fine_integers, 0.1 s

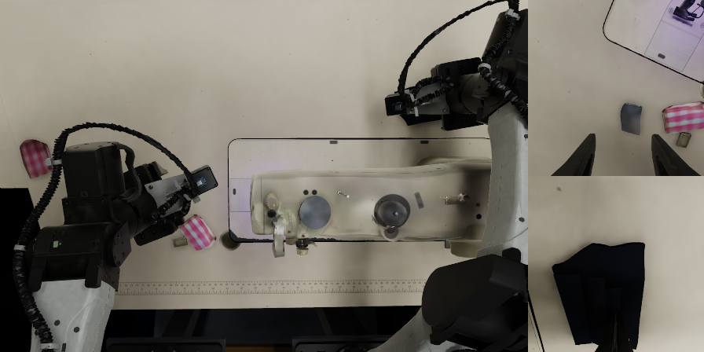R 468 -309 20, 11 0 -99, 98 17 11, 0. L 312 141 86, 18 -25 -95, -91 -41 -6, 50. Camera 371 4 741, -6 -2 -100, 0 -100 2
46811,-30894,1980,19604,23365,1070,0,31231,14074,8559,25060,-16389,4370,5035

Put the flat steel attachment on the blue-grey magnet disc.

46706,-30892,1780,19644,23386,1029,0,29825,14522,5341,25045,-16275,3141,5017
